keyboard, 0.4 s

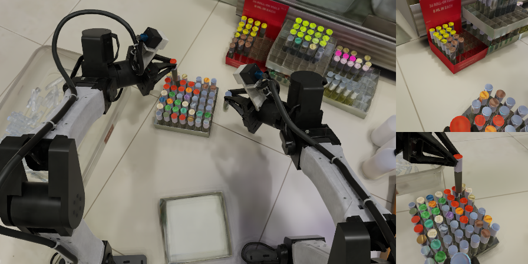R 77 672 376, -73 39 56, 62 1 79, 13. L -68 678 466, 79 38 47, 51 0 -86, 14. Camera 845, 0 92 39, 100 0 0

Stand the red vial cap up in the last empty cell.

R> x5 L> f23 w1 k1 x6
